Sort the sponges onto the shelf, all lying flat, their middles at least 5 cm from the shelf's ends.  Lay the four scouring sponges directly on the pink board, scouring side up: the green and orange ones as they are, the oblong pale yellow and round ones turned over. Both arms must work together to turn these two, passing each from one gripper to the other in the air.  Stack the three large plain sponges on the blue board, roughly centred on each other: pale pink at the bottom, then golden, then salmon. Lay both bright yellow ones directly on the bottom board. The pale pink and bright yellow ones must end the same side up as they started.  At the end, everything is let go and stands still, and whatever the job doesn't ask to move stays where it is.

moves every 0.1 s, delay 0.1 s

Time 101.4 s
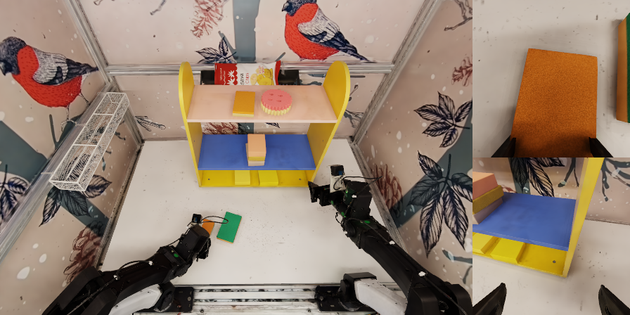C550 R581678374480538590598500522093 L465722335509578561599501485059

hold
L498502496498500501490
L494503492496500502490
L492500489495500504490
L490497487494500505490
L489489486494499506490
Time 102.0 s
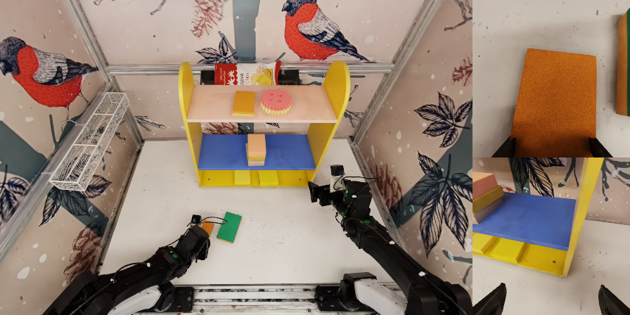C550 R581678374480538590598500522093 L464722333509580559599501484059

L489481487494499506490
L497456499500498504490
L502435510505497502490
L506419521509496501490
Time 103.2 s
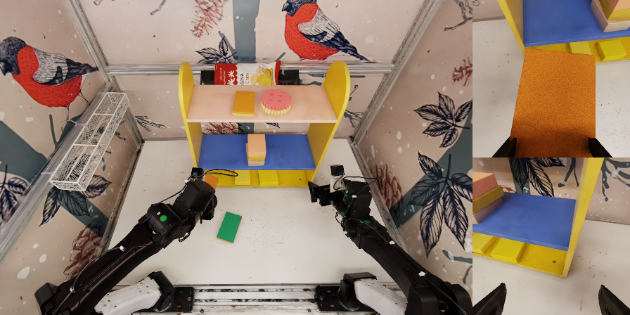C550 R581678374480538590598500522093 L474662349508568573599500489058

L499417534513493504490
L499419538513493504490
L500421541513494503490
L500428546513495503490
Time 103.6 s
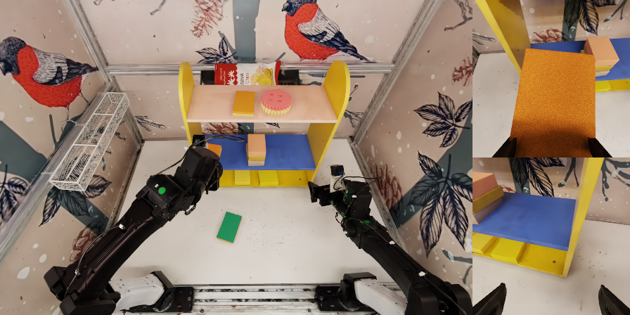C550 R581678374480538590598500522093 L478636361506558581600500493058

L501434549512496502490
L502442557512496502490
L504447563512498501490
L504461568512499500490
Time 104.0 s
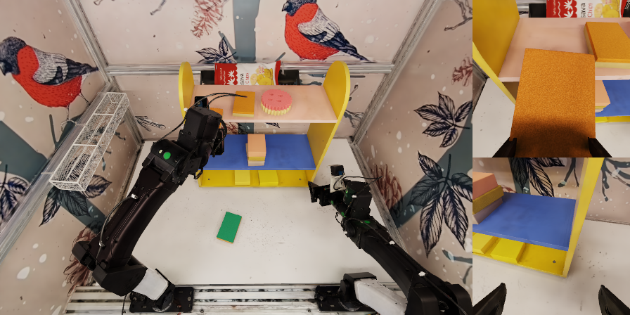C550 R581678374480538590598500522093 L481614381502547588600499498058

L503471571511500499490
L501488561509500500490
L501496551507500500490
L500499532506501500490
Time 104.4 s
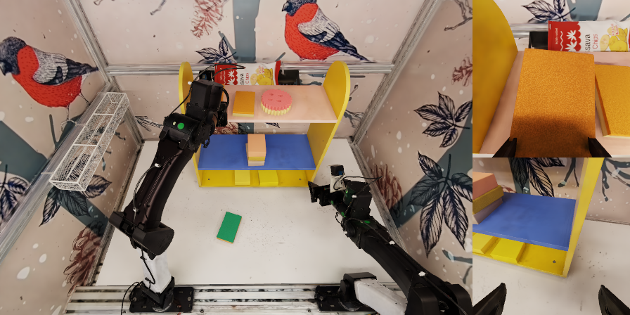C550 R581678374480538590598500522093 L482613400500544590600499500058

L499492523508501499490
L498488514509500498490
L497492510507500498490
L496495504506500499490
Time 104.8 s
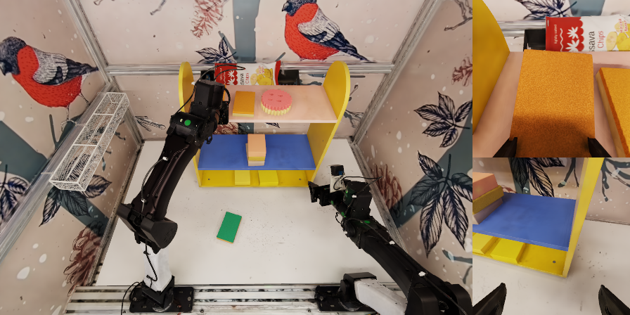C550 R581678374480538590598500522093 L483617407501543590600499500057

L495500501503500500490
L495502500502500501514
L495504500500500502507
L495504501499499502505
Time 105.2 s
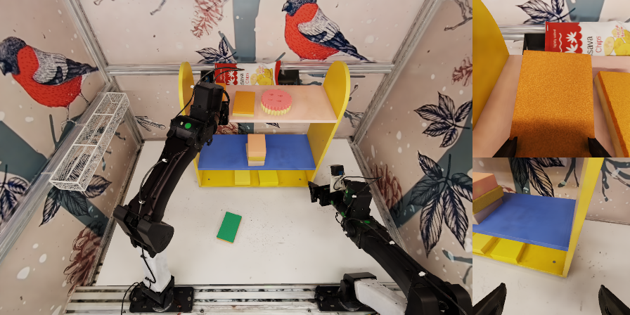C550 R581678374480538590598500522093 L483618407502540592600498499062

L494497500
L495496500
L495496500
L495496500
L495496500
L495496500
L495496500
L495496500
L496496500
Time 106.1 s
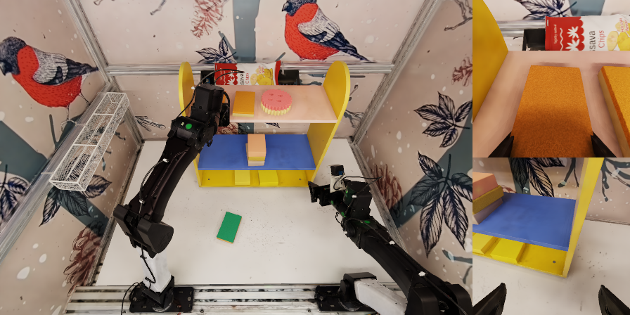C550 R581678374480538590598500522093 L482619407501541591600500499063

L498496499
L499496499
L500496499
L500496500
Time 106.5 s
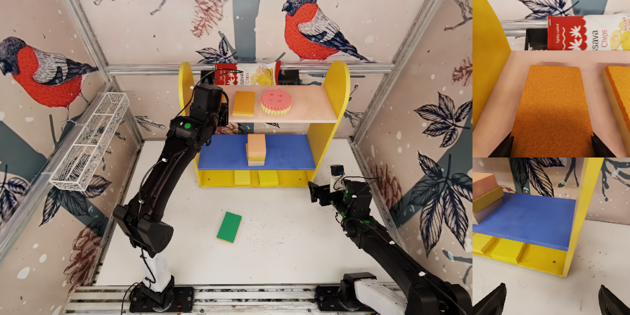C550 R581678374480538590598500522093 L481619407500541591600500500063

L500496500
L500496500
L500497500
L500497500
L500497500
L501497500
L501497500
R499511495492508500500 L500497500502500500519
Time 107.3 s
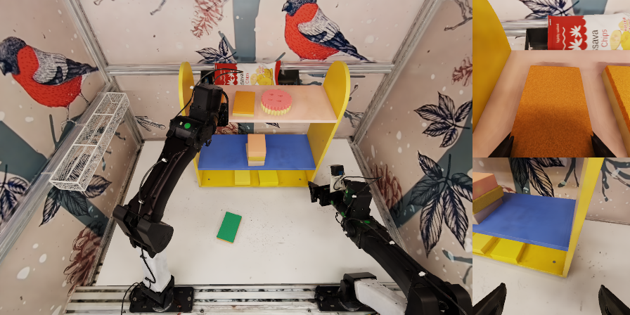C550 R581678374480538590598500522093 L481619407500542591600500500063

R499522490484516500500 L500497500502500500519
R478525484479519500500 L499498495500500500510
R463519482478520499500 L498500489498499501500
R450511479480522498500 L498496479
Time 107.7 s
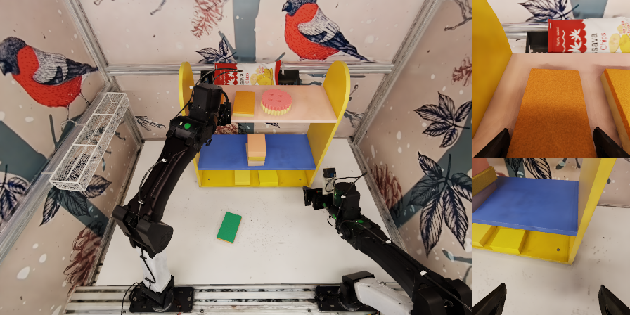C550 R570684370487552585599502514093 L481617407500540592600500500081

R449509476482525496500 L498494470
R449510471486528494500 L504489462499503499500
R451510467490529491500 L509485458500506498500
R452509465496529490500 L503494456499511498500
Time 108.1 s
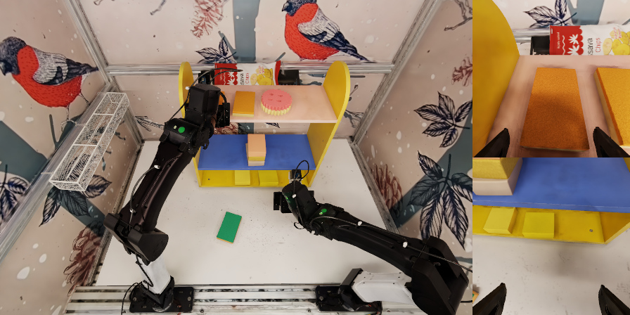C550 R543687362498565576600500502093 L481611397502537593600499498081

R453507464501528489500 L497503456499515499500
R455506465506526490500 L478519458498517501511
R456505466510523490500 L462521464501518501511
R459505468513520492500 L446528468502514501508
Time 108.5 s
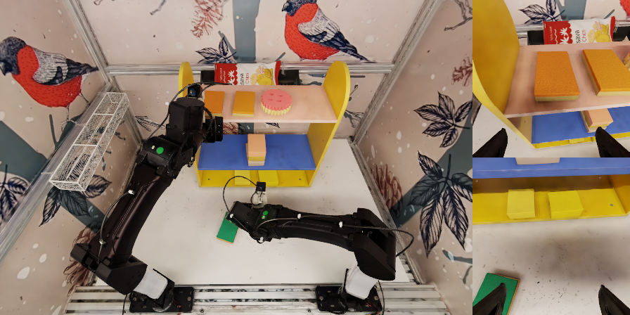C550 R520692353513566574599496486093 L474613384511538592599499489089

R461504469515517492500 L444532469503512501500
R459509472516513497500 L461529476502511501500
R454512476517509500500 L477524485502510501500
R472522485515506498500 L498513497501510500500
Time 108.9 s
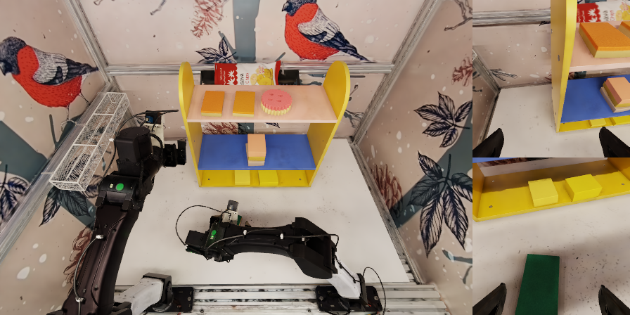C550 R497699343521560577596502473093 L450622372510537592599501489093

R488529493512504494500 L508510503500510500500
R510523500508503489500 L511506505500508499500
R515513505507502489500 L509506505499506499500
R514499505506501490500 L506507505498504499500
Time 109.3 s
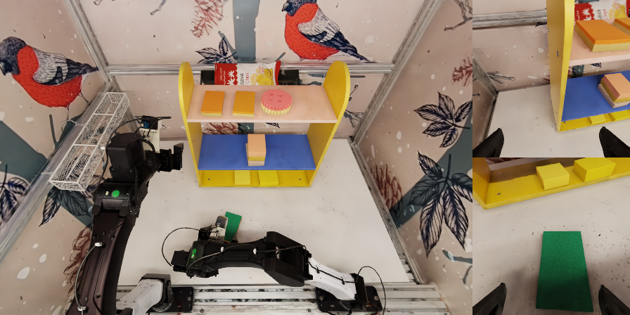C550 R488711339522555580595506469093 L450623371515535592599502484093

R513494505506500491500 L505507505498504499500
R513494504505500490500 L504507505498503499500
R513495503504500490500 L503506504
R513495503504500490500 L502505502
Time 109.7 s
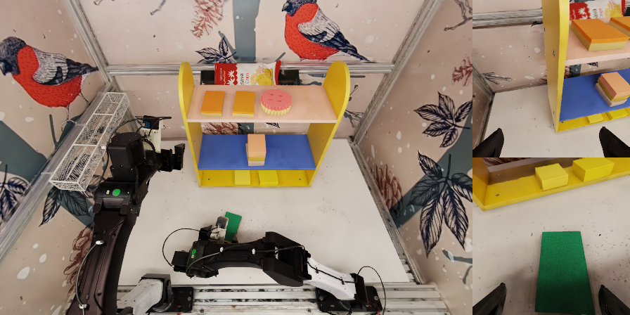C550 R489711339523554581595508468093 L451624372518536591598501480093

R513495503504500490500 L501502501
R513496503503499490500
R511497501502499491500
R509497500501500492500
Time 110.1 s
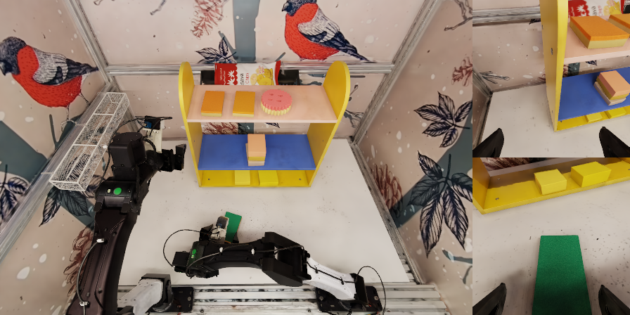C550 R490710340524551583595506469093 L451625372519537591598500480093

R508499499500500493500
R504500499499500496500
R501498499
R499497500
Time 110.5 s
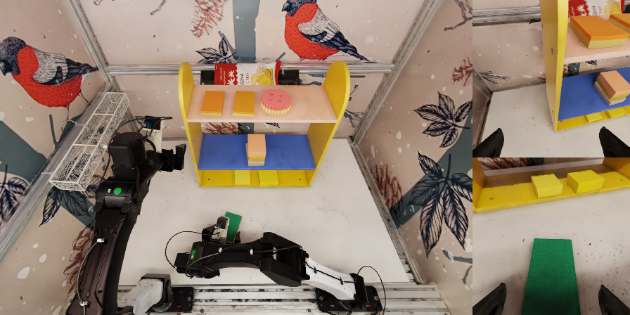C550 R492710340528548583595499469093 L451625372519537591598500480093

R498497500
R498498500
R498497500
R498498500
R498498500
R498498500
R499498500
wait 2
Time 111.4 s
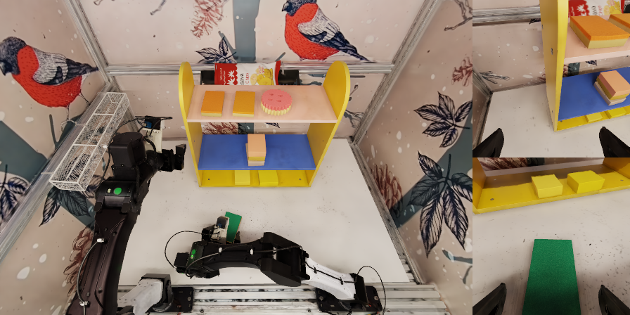C550 R492710340528548583595499469093 L451625372519537591598500480093

hold
R496503501500499503500
R493507502501499505500
R495515504500499504500
R500522505
R504526505500499499500
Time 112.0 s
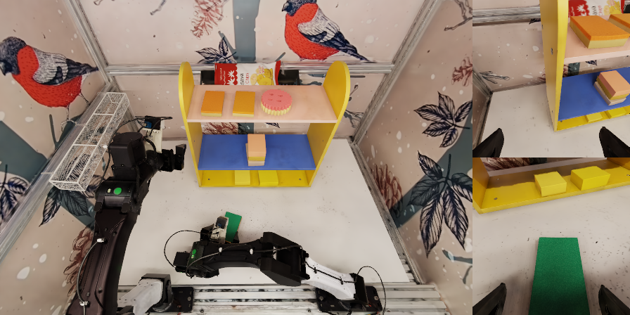C550 R490712341525549583595503469093 L451625372519537591598500480093

R505528505
R505528503500499497500
R506528502500499496500
R505520500500499496500
